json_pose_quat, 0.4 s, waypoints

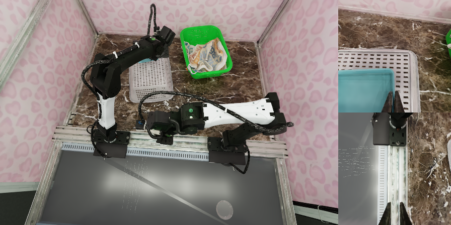R -18 47 203, 1 48 -88, 100 1 1, 13. L 456 94 159, 64 15 -76, 20 -98 -2, 5. Camera -191 -17 862, 38 3 -92, 7 -100 0
{"right": {"position": [-0.018, 0.047, 0.203], "rotation": [0.171, -0.682, -0.689, -0.177], "gripper": 0.013}, "left": {"position": [0.456, 0.094, 0.159], "rotation": [0.046, -0.933, -0.088, -0.345], "gripper": 0.005}}

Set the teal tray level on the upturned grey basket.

{"right": {"position": [-0.141, 0.004, 0.179], "rotation": [0.207, -0.482, -0.843, -0.120], "gripper": 0.040}, "left": {"position": [0.455, 0.094, 0.128], "rotation": [0.044, -0.933, -0.089, -0.345], "gripper": 0.000}}
